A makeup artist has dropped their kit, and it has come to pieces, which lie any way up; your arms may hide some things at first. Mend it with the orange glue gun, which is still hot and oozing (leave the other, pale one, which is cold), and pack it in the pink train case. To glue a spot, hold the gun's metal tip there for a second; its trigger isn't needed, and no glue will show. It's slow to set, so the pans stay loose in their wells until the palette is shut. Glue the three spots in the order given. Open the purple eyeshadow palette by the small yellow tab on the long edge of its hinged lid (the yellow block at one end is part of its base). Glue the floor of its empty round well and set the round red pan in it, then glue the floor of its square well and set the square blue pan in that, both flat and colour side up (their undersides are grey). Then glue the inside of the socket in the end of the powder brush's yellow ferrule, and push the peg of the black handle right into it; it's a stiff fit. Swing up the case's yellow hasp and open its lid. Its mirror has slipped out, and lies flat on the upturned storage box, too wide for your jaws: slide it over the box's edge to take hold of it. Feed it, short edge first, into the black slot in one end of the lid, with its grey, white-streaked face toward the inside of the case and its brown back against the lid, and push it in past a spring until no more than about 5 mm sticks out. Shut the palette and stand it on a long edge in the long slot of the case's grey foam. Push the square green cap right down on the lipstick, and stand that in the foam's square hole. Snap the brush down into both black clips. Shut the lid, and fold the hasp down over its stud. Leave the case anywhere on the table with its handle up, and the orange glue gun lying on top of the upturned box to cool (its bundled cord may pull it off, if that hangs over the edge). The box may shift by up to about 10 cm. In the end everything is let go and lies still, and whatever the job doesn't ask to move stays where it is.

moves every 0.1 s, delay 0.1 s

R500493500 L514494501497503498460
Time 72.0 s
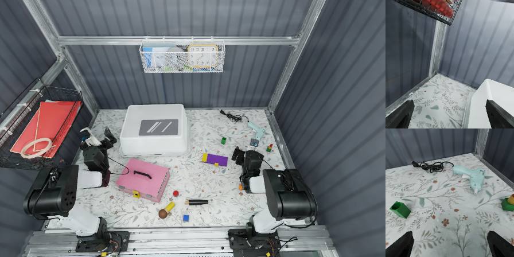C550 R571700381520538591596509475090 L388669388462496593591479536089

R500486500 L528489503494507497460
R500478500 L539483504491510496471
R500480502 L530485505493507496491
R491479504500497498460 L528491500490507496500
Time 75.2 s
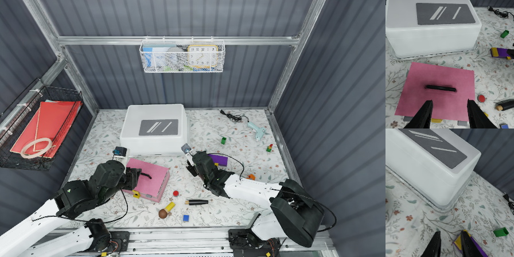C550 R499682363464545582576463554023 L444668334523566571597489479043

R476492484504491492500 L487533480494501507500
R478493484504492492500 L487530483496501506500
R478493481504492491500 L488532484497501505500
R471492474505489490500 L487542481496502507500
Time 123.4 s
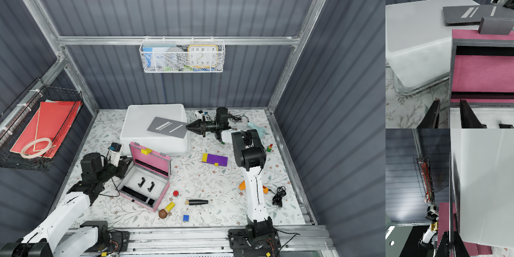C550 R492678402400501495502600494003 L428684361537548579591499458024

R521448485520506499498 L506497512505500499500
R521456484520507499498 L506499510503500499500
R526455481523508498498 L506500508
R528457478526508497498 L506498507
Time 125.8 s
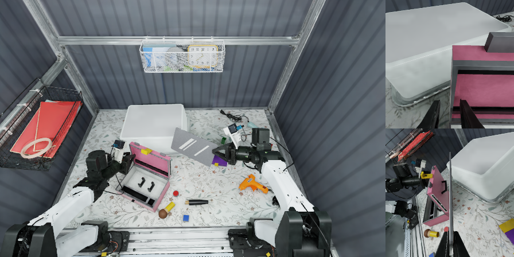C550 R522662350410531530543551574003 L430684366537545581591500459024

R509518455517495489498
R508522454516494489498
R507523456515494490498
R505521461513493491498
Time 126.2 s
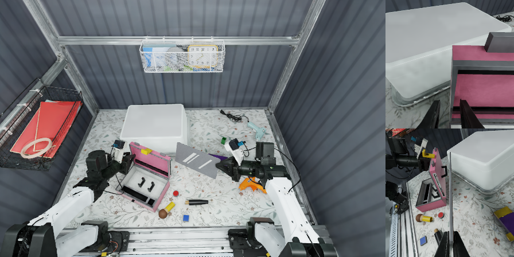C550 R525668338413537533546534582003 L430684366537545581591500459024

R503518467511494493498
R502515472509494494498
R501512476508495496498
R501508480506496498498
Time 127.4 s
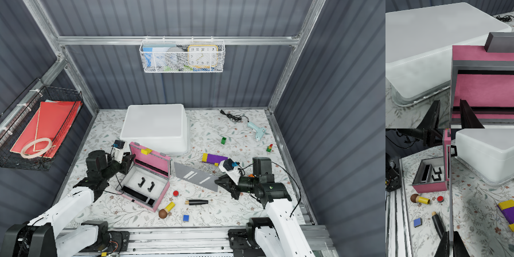C550 R523676329416544532543517589003 L430684366537545581591500459024

R498496498502500503498
R498496497502500503498
R498496496501499504498
R497496496501499504498
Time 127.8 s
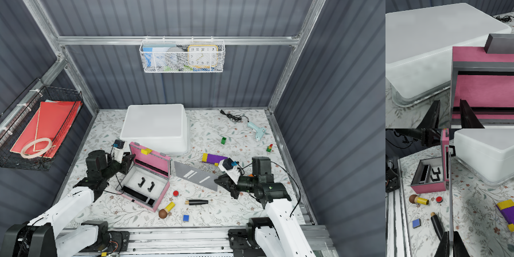C550 R523677329417545533544517588003 L430684366537545581591500459024

R497496497501499503498
R497495497502498503498
R497495498501498503498
R498497498
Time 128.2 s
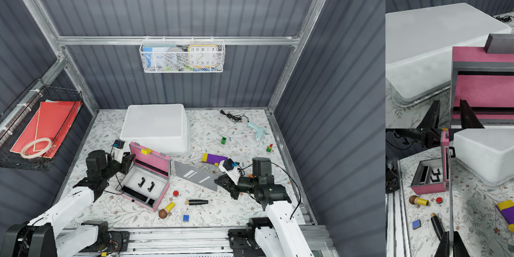C550 R523675329416542534543516589003 L430684366537545581591500459024

R499499498
hold
hold
hold
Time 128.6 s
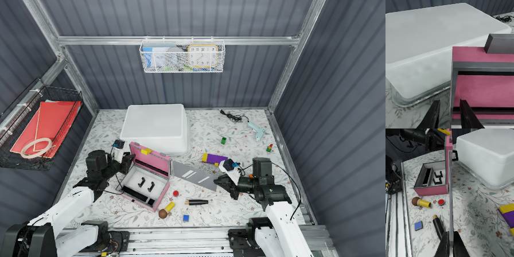C550 R522675328415541532542517589003 L430684366537545581591500459024

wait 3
L501500499500500500494
L500500499500500500494
L500500500500500500488
L500500500500500500490
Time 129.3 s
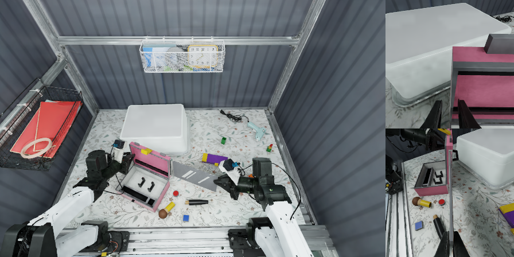C550 R522675328415541532542517589003 L430684366537545581591500459015

L500500500500500500492
L500500499500500500495
L500500500500500500495
hold
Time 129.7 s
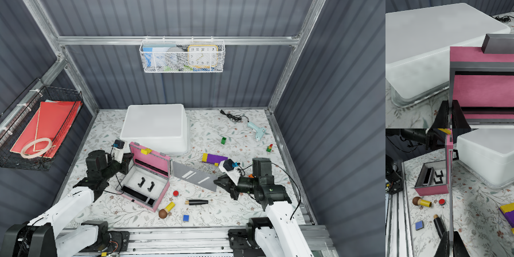C550 R522675328415541532542517589003 L430684366538545581591500458003

hold
hold
L499500500500499500504
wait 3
R499504501
R499507501
R499509502
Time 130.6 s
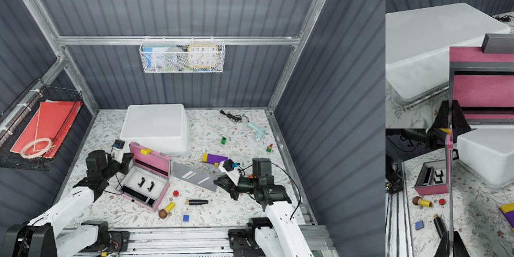C550 R522677328415542531542518589003 L430684366537545581591500458003

R499507503
R496503505
R494499507
R495497507
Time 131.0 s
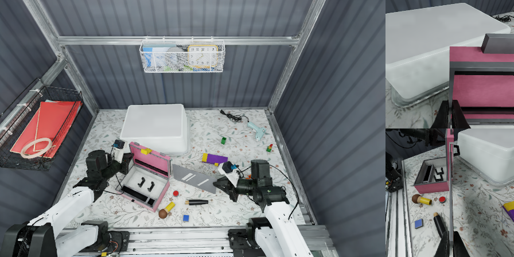C550 R521679327414541530540518590003 L430684366537545581591500458003

R498497508502503499498
R500499507501503499498
R500499506501503499498
R501499505
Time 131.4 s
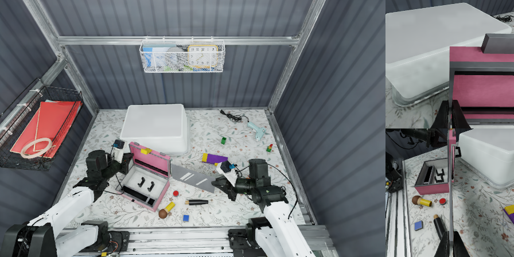C550 R520678328414541530540517590003 L430684366537545581591500459003

R501500505
R501499504
R500499503
hold
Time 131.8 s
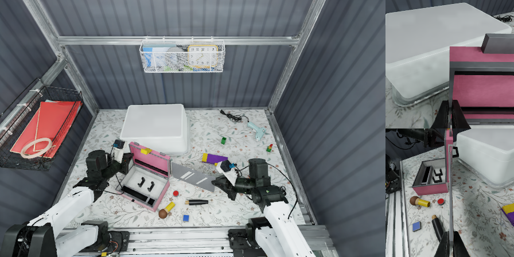C550 R521679329415542532542517589003 L430684366537545581591500459003

hold
hold
hold
hold
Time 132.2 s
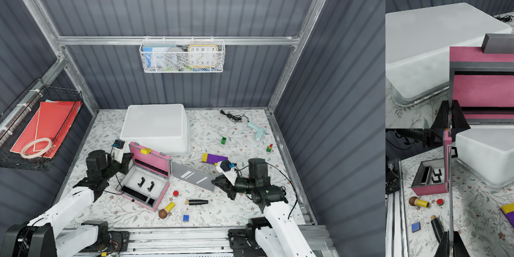C550 R521678329415542533542517589003 L430684366537545581591500459003

R500498500
R500497500
R500497500
R500496500
R500496500
R499496501
R499497501
R498497501
R498496502
R498496502
R499497503
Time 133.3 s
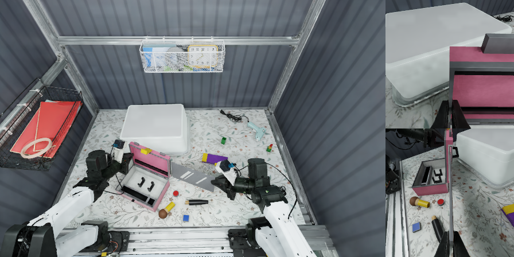C550 R520678329415542532542517589003 L430684366537545581591500459003

R499497503
R499497503
R498497503
R498498503
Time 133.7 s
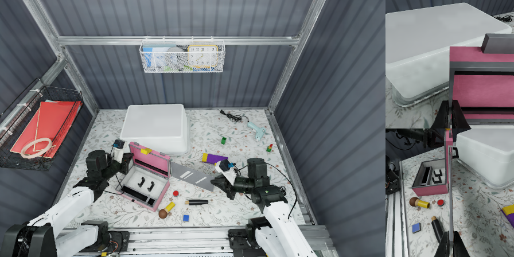C550 R520678330415542532542517589003 L430684366537545581591500459003

R498498503
R499497503
R499498503
R499498503
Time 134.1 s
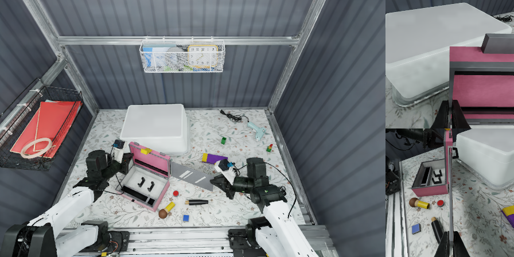C550 R519678330415542532542517589003 L430684366537545581591500459003

R498498503
R498498503
R499498503
R499498504
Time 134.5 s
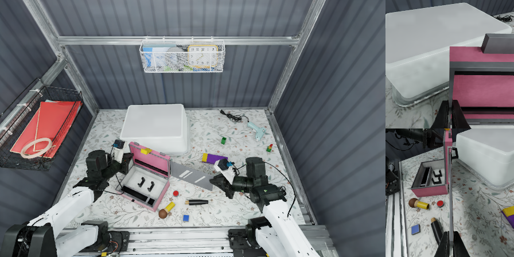C550 R519678331415542532542517589003 L430684366537545581591500459003

R499498504
R498497503
R498497502
R497497501
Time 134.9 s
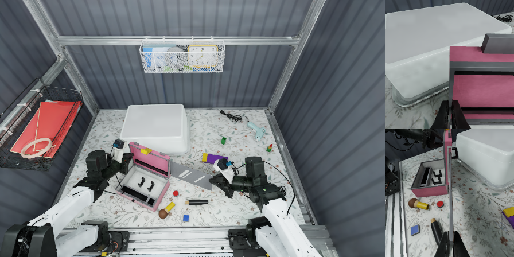C550 R518678331415542532542518589003 L430684366537545581591500459003

R497497501
R498497501
R499498501
R500498501
